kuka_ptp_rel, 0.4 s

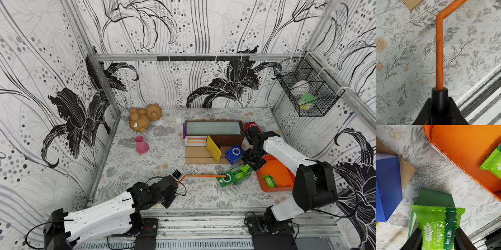R joints 12 88 62 -65 -1 64, 248 -250 96, -2 1 -100, -79 -62 1, 39. L joints -62 47 30 -47 -10 -17, 125 148 92, 38 -29 -88, -66 -75 -4, 17. Camera -146 69 908, 64 -1 -77, -2 -100 0

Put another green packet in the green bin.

R: PTP_REL {A1 4.11, A2 0.49, A3 -0.81, A4 1.13, A5 0.10, A6 9.37}
R: GRIP(36.8)
L: GRIP(0.0)
